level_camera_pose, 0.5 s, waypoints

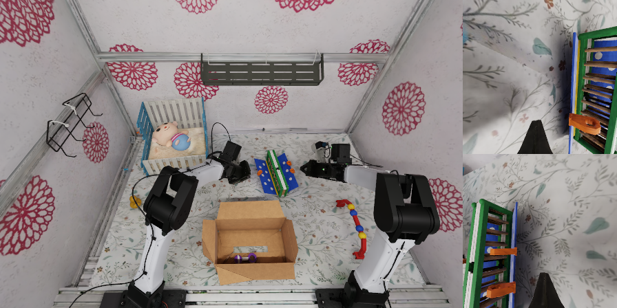R 303 747 534, -46 68 57, 87 47 15, 0. L 63 769 511, 56 77 30, 79 -61 8, 0. Camera 803, -1 77 64, 100 1 0
R576687383454568557587547515000 L516692378556577530579439508000

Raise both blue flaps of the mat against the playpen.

R576689383454569556587547513000 L518692378557576532579439506000
